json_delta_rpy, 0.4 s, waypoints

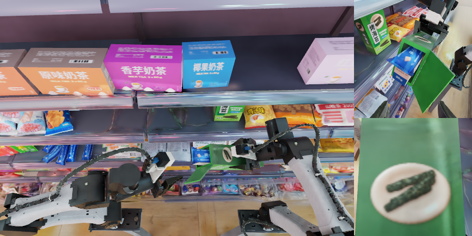R 179 -149 148, 10 82 -57, 97 4 23, 70. L 101 55 226, 45 -82 -35, -87 -48 1, 57. Camera -123 33 837, 57 2 -82, 1 -100 -2

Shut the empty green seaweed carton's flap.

{"right": {"position": {"x": 1.2, "y": 7.9, "z": 23.7}, "rotation": {"roll": 17.8, "pitch": -3.9, "yaw": -7.5}, "grip": 0.74}, "left": {"position": {"x": 3.7, "y": 9.3, "z": 51.5}, "rotation": {"roll": -2.7, "pitch": 1.4, "yaw": 15.4}, "grip": 0.53}}
